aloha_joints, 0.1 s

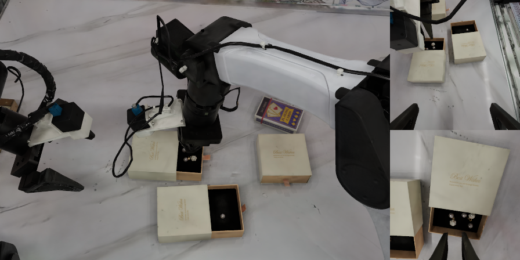R joints 48 126 106 -65 -8 -52, 278 45 74, -5 16 -99, 98 19 -2, 19. L joints 10 78 49 -69 47 103, 198 215 131, 4 -73 -68, -100 -3 -2, 92. Camera -111 9 707, 55 4 -83, 8 -100 1
[0.182, 1.365, 0.848, -1.198, 0.816, 1.791, 0.98, 0.842, 2.192, 1.848, -1.131, -0.144, -0.914, 0.20]

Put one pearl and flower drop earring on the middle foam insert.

[0.182, 1.365, 0.848, -1.198, 0.816, 1.791, 1.00, 0.859, 2.163, 1.812, -1.102, -0.135, -0.914, 0.21]
